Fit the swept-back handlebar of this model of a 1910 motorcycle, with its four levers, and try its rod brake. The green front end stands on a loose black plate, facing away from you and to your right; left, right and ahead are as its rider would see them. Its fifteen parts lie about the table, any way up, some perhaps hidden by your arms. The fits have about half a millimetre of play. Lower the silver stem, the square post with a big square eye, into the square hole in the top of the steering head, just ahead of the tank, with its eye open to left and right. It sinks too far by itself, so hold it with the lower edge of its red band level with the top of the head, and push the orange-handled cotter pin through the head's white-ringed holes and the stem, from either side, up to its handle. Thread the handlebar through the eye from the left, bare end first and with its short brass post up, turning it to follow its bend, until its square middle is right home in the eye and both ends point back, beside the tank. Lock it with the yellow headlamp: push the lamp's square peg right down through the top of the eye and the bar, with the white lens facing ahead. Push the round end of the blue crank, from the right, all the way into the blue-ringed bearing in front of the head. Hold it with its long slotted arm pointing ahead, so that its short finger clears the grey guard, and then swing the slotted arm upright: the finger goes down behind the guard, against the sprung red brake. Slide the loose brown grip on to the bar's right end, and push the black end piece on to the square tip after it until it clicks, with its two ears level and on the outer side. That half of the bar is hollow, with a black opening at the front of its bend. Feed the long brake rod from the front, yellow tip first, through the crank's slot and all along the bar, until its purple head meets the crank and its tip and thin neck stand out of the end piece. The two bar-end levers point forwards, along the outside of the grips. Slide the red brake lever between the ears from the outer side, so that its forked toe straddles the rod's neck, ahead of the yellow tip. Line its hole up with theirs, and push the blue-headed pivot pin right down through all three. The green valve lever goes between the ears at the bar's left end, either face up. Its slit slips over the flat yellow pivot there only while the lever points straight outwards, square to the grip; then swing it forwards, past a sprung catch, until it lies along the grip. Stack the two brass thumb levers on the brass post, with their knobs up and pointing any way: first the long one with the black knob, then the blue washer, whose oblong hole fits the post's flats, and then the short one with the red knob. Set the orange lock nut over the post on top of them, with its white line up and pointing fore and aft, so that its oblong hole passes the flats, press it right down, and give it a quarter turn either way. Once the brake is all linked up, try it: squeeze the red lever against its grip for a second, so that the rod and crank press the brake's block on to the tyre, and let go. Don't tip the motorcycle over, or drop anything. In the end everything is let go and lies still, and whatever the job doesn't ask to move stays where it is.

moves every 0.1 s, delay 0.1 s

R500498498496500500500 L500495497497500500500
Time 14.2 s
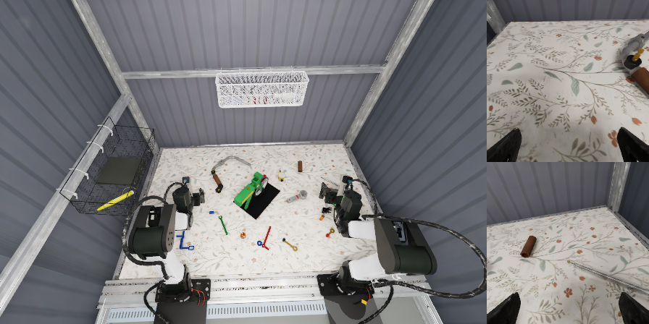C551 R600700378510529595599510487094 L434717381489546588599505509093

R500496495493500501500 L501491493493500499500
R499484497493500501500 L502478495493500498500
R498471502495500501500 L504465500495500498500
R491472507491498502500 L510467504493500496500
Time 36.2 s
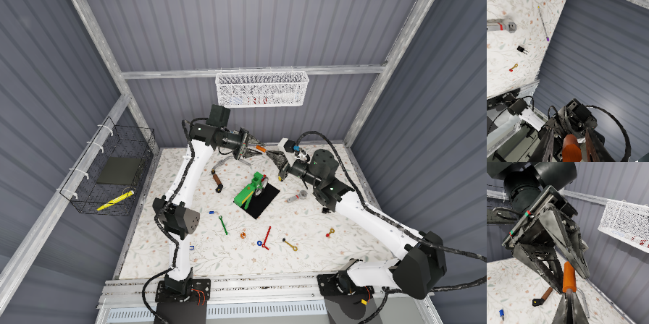C551 R519634367420500560559481578006 L517633372592539507533416544013

L501499499500501499488
L501499499501501500488
L501499499500501500489
hold
hold
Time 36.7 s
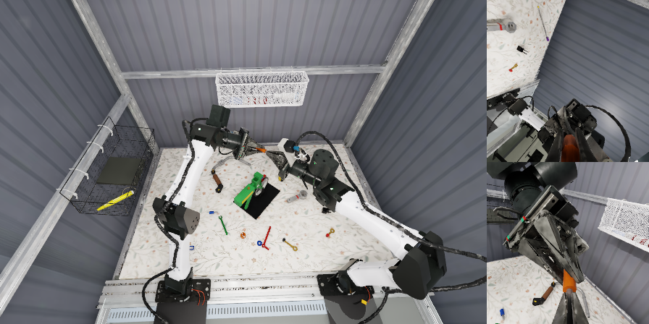C551 R519633367420500560559481578005 L517633372592539507533416544013

hold
hold
hold
hold
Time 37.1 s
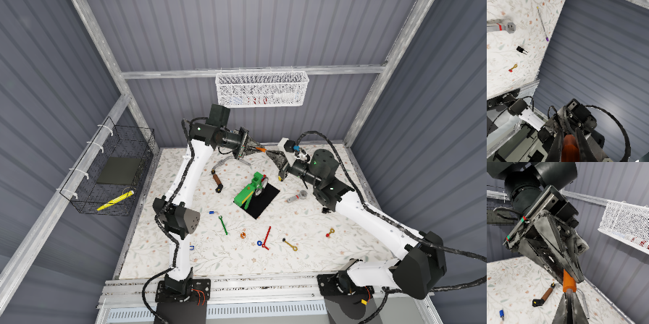C551 R519633367420499560559480578005 L517632372592539507533416543013

hold
R500502500500500500528
R500502500500500500528
R500502500500500500520
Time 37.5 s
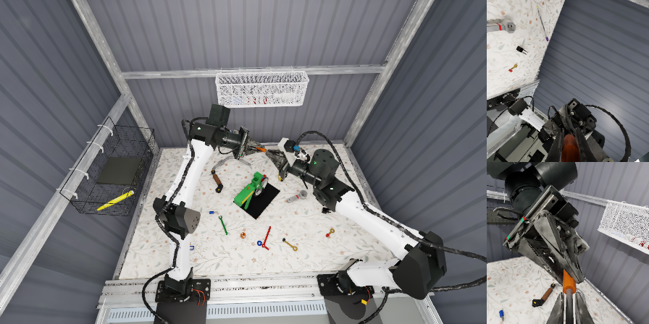C551 R519633367420499560559480578031 L517633372592539507533416543013

R500502500
R500503500
R500503500
R500503500
R500503500
R511508492497500498500
R522512484496500497500
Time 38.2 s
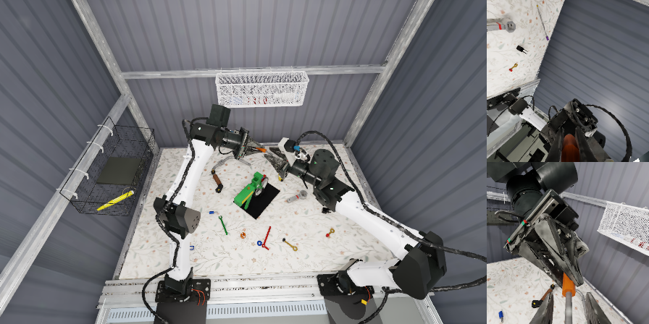C551 R519633367420499560559480578032 L518633372592539506533416543013

R528519488491503495500
R530523498488506494500
R522534512483508491500 L496493492
R516547522478509489500 L492485483
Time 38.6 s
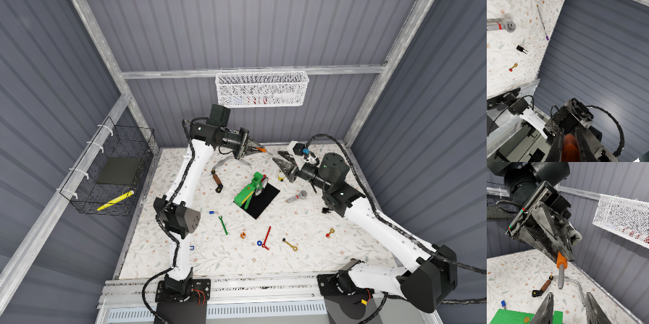C551 R527636365423505564563483576032 L517633372592539506533416543013

R511541520481507490500 L492484482
R512538522481509490500 L488485487501500501490
R515535522482510490500 L483487493504500501490
R513525518485509492500 L484488496505500501490
